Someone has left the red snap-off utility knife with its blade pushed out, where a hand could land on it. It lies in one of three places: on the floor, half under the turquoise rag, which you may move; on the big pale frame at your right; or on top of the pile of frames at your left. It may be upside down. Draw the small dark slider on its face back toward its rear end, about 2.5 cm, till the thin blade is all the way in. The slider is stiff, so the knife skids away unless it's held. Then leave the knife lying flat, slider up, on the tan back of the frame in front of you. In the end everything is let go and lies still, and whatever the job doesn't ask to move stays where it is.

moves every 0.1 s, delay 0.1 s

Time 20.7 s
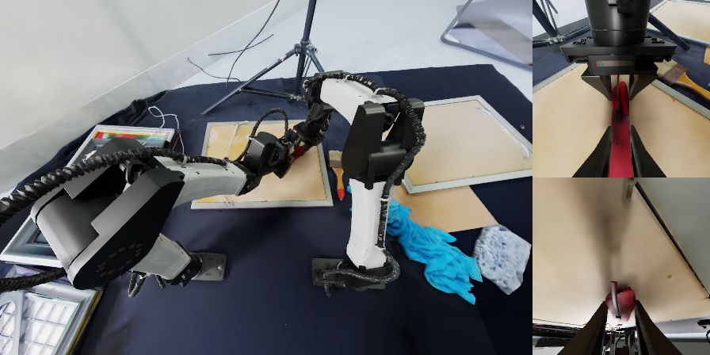C566 R531629337476594477567499426034 L520620328562555555567498426022

R500518497
R501518497
R502521498
R500500500500500500490
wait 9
L504504507
L507507513500499500500
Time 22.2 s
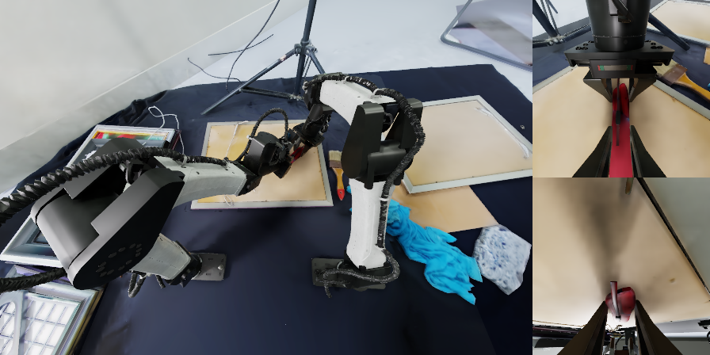C566 R531630336475594476567499426034 L520620328562555555567498426022

L507510514
L503518509
L499520504
L498519502
L498517502
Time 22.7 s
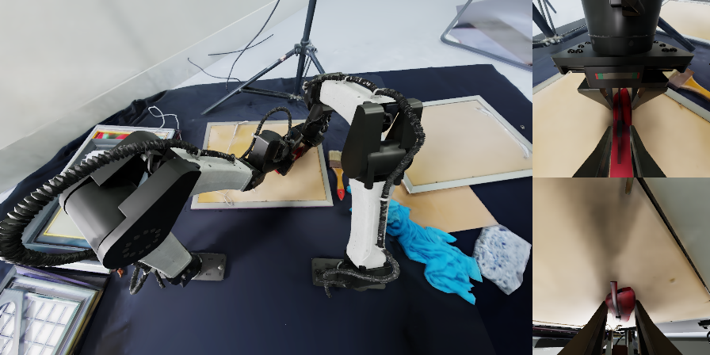C566 R531630336475594476567499426034 L523623331562555555567498426022

L497513502
L497515500
L496516500
L495519499
L495519498
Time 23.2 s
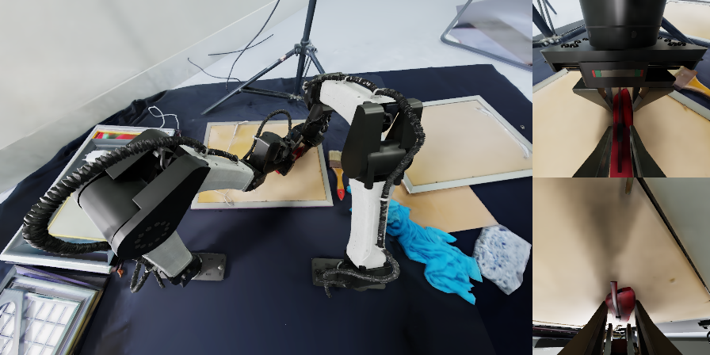C566 R531630336475594476567499426034 L524624332563554556567498426022

L495517498498499502500
L494515497498499502500
L494514497498499502500
L494514497498499502500
L494515497498499502500
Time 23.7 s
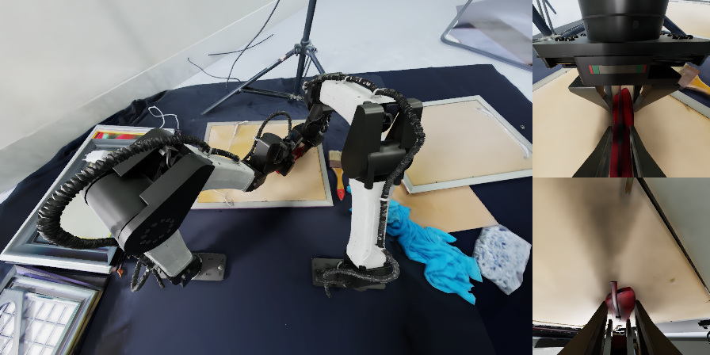C566 R531630336475594476567499426034 L524625332563553556567498426022

L494514497498499502500
L494511497498499502500
L495509497498499502500
L496509497497499502500
L496509497497499502500
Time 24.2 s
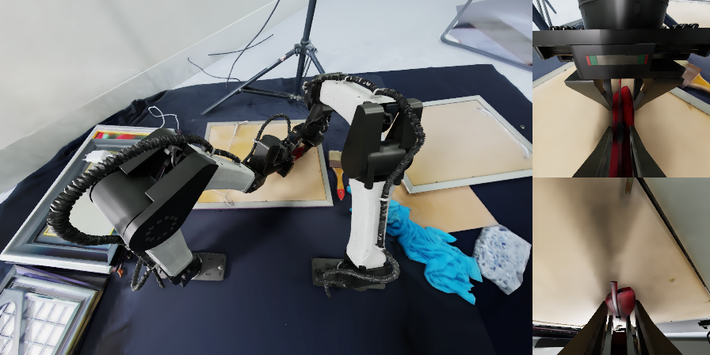C566 R531630336475594476567499426034 L524627332563553557567498426022

L496509497497499502500
L496509497497499502500
L497508497497500502500
L497508497497500502500
L497508497497500502500
L498508496497500502500
L498508496497500502500
L497508497497500502500
L497508497497500502500
L497507497497500502500
L498507497
L498505497
L498505497
L498505497498500502478
L498505497498500502478
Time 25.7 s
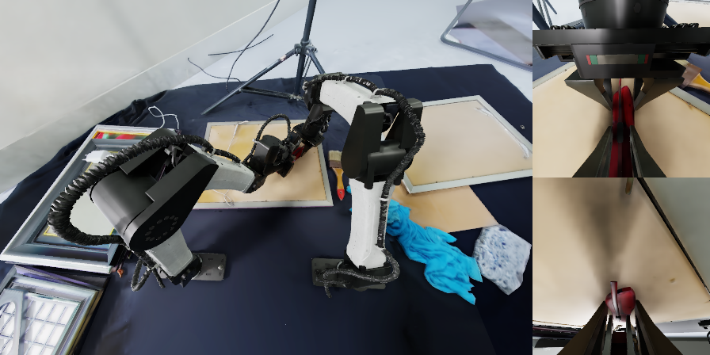C566 R531630336475594476567499426034 L523627332563553557568499427015

L500505495497501501492
L499505496498501501495
L499505496498501501495
L499504497498500501495
R504500503 L493505491
R506500505 L488505487
R506500506 L485505484
R507500507 L486502484
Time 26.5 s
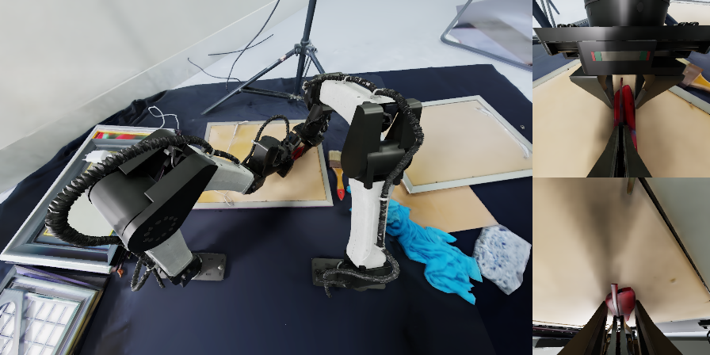C566 R531630336475594476568499426034 L522627331563552558569498427006

R508500507 L487503485498502502495
R509500508 L488505486498502503495
R509500509 L489505487498502503495
R510500509 L489505487498502503495
R510500510 L488504487498503503495
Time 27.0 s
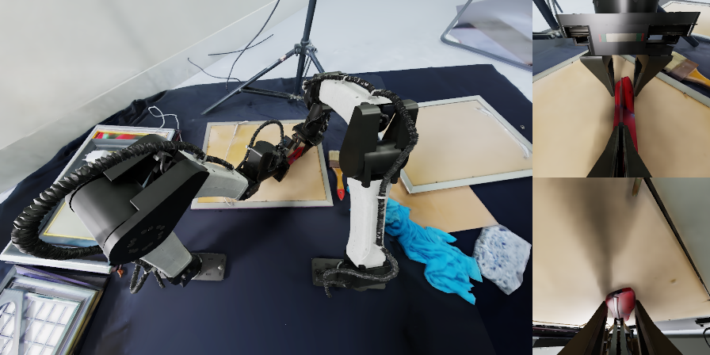C566 R531630336475593474569498427034 L519627328562552559570498428006

R511500511 L488504486498503503495
R511500511503502500490 L489502488499503503495
R512500512504502499490 L491502489499503503495
R514500513504502498490 L492502490499503503495
R514500513505502498490 L492502491499503503495
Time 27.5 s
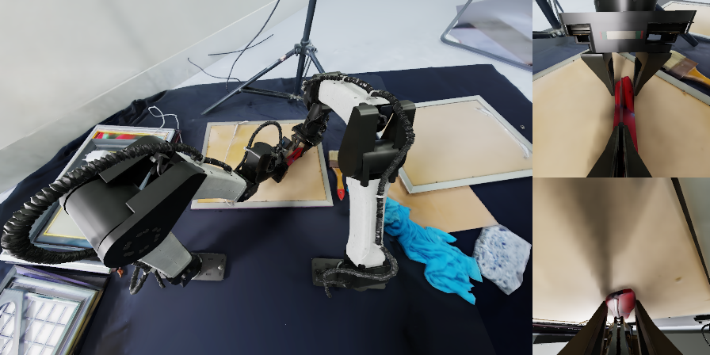C566 R530630336473592472569498428035 L518627327562552559570498428006

R514500514505502498490 L493502491499503503495
R514500514505502498490 L493502491499503503495
R514500514505502498490 L493502491499503503495
R514500514505502498490 L493502491499503503495
R507500507502501499522 L496501495499502501518
R500499500500500500522 L500500500500500500518
R500499500500500500520 L500499500500500500514
L496501502
R502486502503500496500 L493487500
R503473502507500493500 L490474497
R509453507511500489500 L482455489
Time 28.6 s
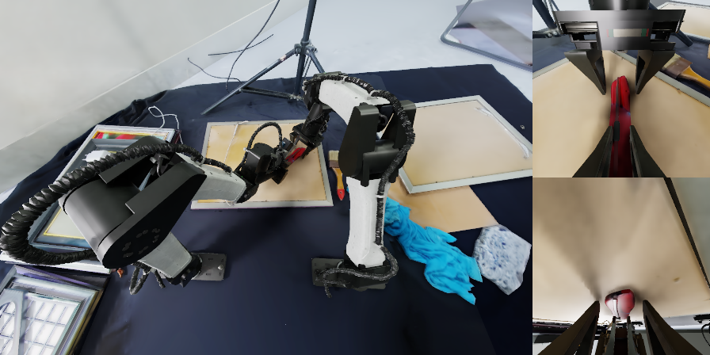C566 R531630336473592472569498427055 L518627326563553557568496427022

R514434512516500484500 L477436485
R512436512515500487500 L485437493506499497500
R510446505511501491500 L497441506510499493500
R508464496505502495500 L504457512511500493500
R507477493502502496500 L506462515512500493500
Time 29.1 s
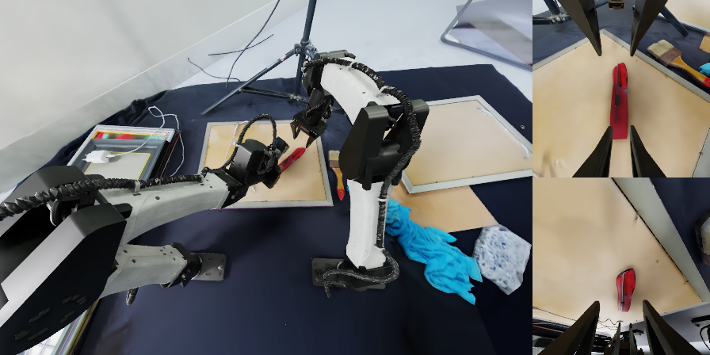C566 R533619340484597483570499428055 L510621317557564551570495429022

R505479495502502497500 L509457518514500491500
R505479496502501498500 L510454520515500490500
R503480497503501498500 L511454520515500490500
R502482499503501499500 L511456518515500490500
R501487501503500500500 L512462516513501491500
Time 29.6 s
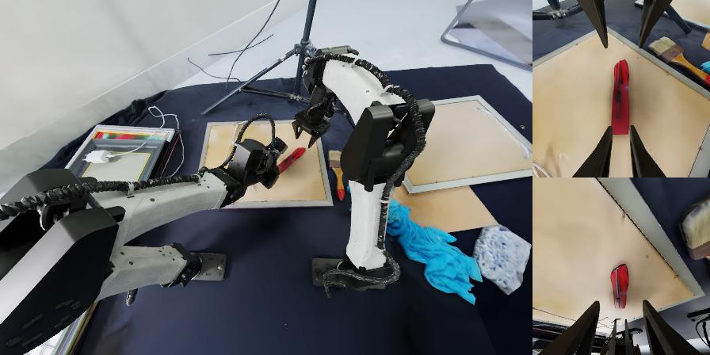C566 R534616339487598483569497427055 L509619318557563552570495429022

R500495501 L510472513510501493500
R499502501 L507482509507501496500
R499504501 L504490505504501497500
R499504501 L502496502
R499504501
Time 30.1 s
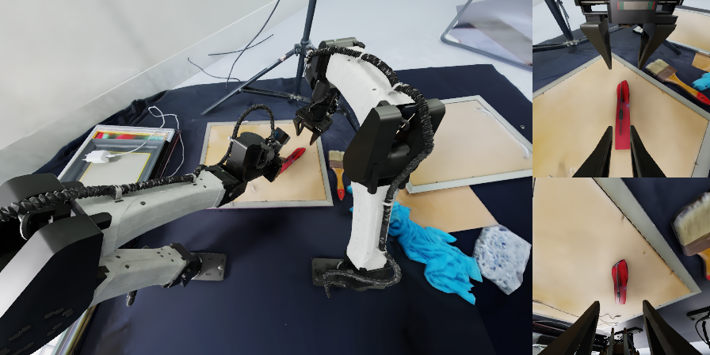C566 R534612339487598485568498427055 L511611321561554558570497429022

R499504501
R499503501 L501502499
R499503501 L500503498
R499503501 L500503498
R499503501 L500503498
R499503501 L500503498
R499503501 L500503498
R499503501 L500503498
R499503501 L500503498
R499503501 L500503498
R499503501 L500503498
R499503501 L500503499
R499503501 L500503499
R499503501 L500503499
R500503501 L500503499
R500503501 L499503499
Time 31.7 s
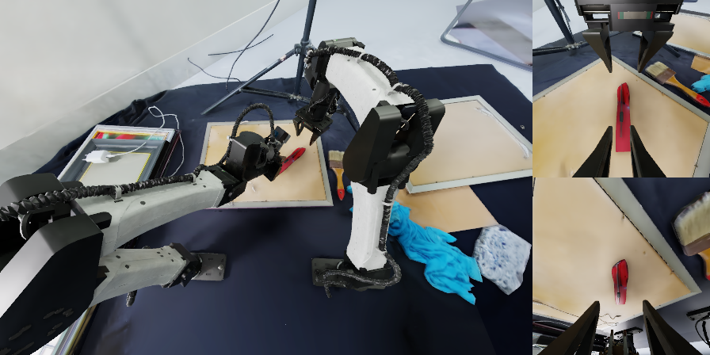C566 R534613339487598485569498427055 L512610322562553558570497428022

R500502501 L500502499
L500502499
L500502499
L500502499
L500502499
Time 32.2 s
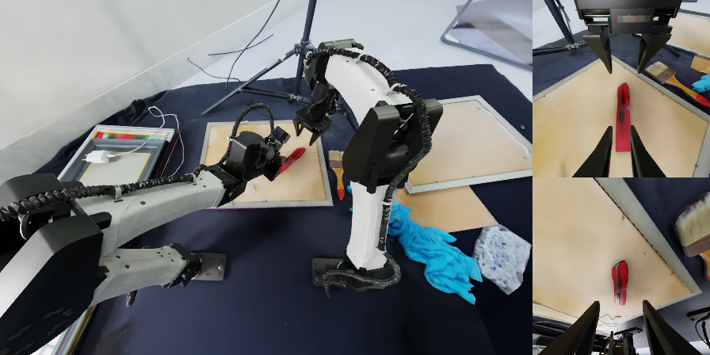C566 R534613339487598485569498427055 L512610322562553558570497428022

done
